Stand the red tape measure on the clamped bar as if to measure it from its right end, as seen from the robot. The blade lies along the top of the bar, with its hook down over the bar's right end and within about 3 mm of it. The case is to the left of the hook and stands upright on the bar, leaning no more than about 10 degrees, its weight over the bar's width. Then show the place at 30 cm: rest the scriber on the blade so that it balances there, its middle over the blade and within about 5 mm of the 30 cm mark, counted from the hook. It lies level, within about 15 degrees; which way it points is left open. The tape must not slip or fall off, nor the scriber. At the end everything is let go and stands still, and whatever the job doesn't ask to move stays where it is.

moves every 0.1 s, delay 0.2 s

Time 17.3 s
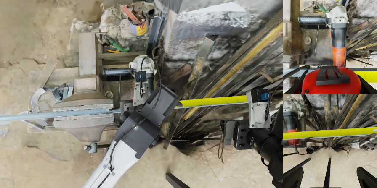C577 R571651267494589546600505504092 L503671284497589545600499507076

L487503497
L486503497
L485503497
L484502497
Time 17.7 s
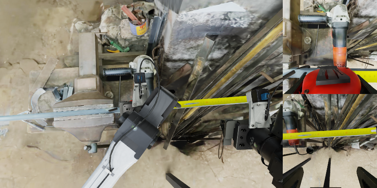C577 R571651267494589546600505504092 L502672284497589545600499508076

L483501497499501502490
L483502497498501503490
L484503497499501502490
L485503496499502502490
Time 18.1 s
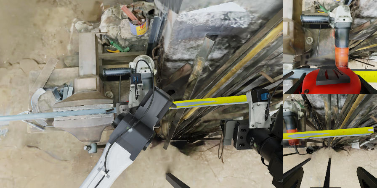C577 R571651267494589546600505504092 L500673284497589546600499508076

L485503496498502503490
L487504497498501502490
L488505497498501502490
L489509495497501503490
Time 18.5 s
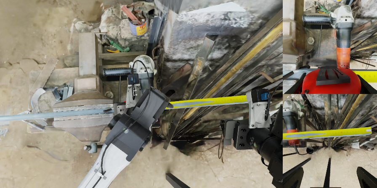C577 R571651267494589546600505504092 L499673284498589546600499508076

L490513494495501505490
L491513494494501505490
L493514494494501505490
L495513494495501505507
